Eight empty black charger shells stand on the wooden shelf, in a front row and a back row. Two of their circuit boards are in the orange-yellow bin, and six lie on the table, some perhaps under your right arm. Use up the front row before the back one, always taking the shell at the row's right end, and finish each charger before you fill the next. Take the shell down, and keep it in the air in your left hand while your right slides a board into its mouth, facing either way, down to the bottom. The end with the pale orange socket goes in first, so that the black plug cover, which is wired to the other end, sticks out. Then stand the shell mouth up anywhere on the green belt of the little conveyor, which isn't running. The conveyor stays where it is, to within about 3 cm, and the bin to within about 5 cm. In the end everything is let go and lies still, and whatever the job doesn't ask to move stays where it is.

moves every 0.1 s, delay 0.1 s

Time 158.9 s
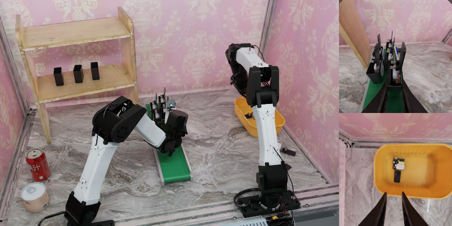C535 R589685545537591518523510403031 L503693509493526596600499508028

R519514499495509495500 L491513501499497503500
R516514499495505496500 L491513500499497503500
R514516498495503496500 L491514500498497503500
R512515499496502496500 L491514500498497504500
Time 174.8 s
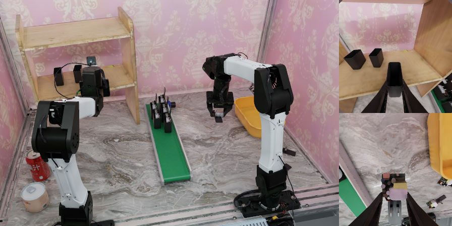C535 R548683503499599513600501502049 L432649510480518596598503520028

R462488471496470509500 L521502468505513517500
R461486471496469509500 L528504477506517520500
R461484472497469510500 L533507482506519521500
R460482473497470511500 L536507486507520521500
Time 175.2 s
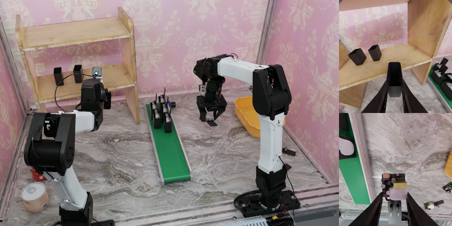C535 R539683495493600506595505530049 L438655502489516598598520508028

R460481474497470511500 L538506487509520521500
R460482473497470511500 L538504488510520522500
R459484472496470511500 L538505489510520522500
R460488472494470510500 L537508489509520522500
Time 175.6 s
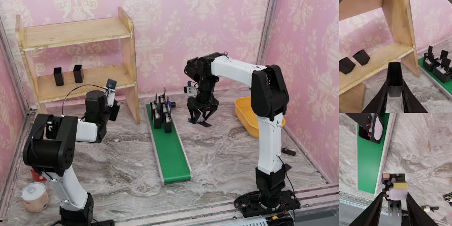C535 R529678487486599501583511555049 L448660498505510599592539491028

R461490472494470509500 L537513489508520522500
R464494475494473508500 L537515488507520522500
R467495477494475508500 L538515488507520522500
R470496482494482507500 L538515488507520522500
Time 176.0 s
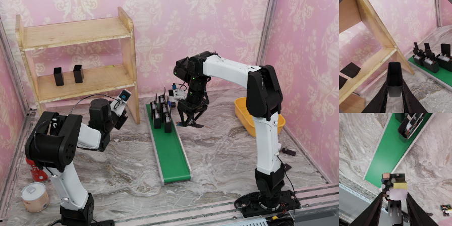C535 R519677481483598493566516574049 L459666496522509597578558477028

R472497487495487506500 L537516487507520522500
R476499490496492506500 L537518486506520522500
R478500491496495505500 L537519486506520521500
R480499493497497505500 L536519486506520521500
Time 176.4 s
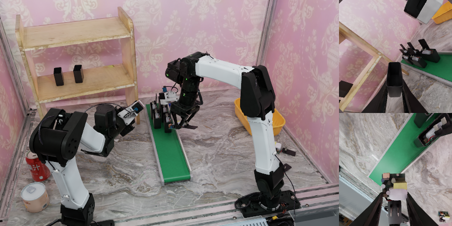C535 R514677479483598489559518579049 L469671493537512592559574467028

R480499495497497505500 L535521486506519521500
R481499496497498505500 L531519486505518519500
R482500497497499505500 L528518486504516517500
R482500497497499505500 L523515488503514514500
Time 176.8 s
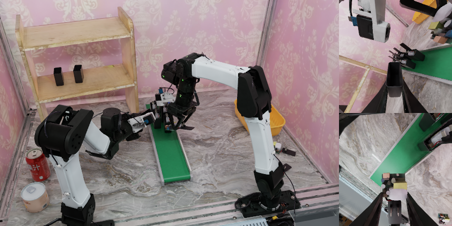C535 R510678479484598489557518580049 L479677490550516585535586463028

R482500497497500505500 L521514490502512512500
R483499497497500505500 L518513491501510510500
R486498497497500505500 L516512493501509509500
R488497497498499505500 L514509494501508508500
